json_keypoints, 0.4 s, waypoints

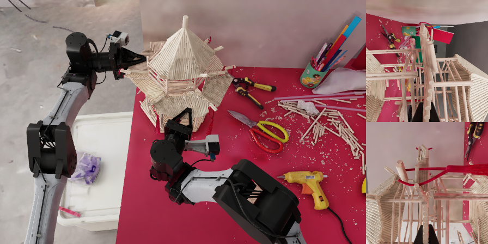R 429 -34 163, 93 -37 1, 2 2 -100, 5. L 614 101 163, 6 -100 0, -1 0 100, 7. Camera -14 -7 887, 50 -2 -87, -1 -100 1
{"right": {"points": [317.8, 10.0, 161.8, 429.2, -34.4, 175.3, 429.6, -33.8, 150.1]}, "left": {"points": [606.7, 220.3, 163.3, 614.3, 100.5, 176.5, 614.5, 100.6, 149.7]}}

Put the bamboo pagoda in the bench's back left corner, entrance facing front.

{"right": {"points": [317.0, 11.7, 155.2, 429.6, -29.9, 164.7, 429.4, -30.3, 144.7]}, "left": {"points": [608.8, 220.1, 157.8, 618.8, 100.5, 167.8, 618.0, 100.6, 146.4]}}
